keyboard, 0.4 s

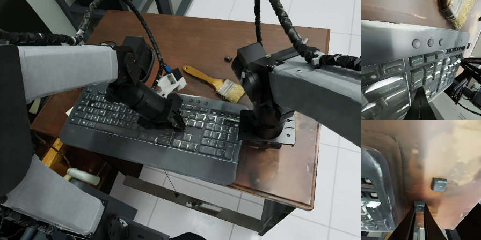R 87 534 216, 0 100 -2, 98 -1 -20, 17. L -88 521 265, 51 85 -13, 81 -52 -25, 0. Camera 547, -15 87 48, 98 17 0

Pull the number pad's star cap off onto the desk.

R> d12 f1 s6 x17
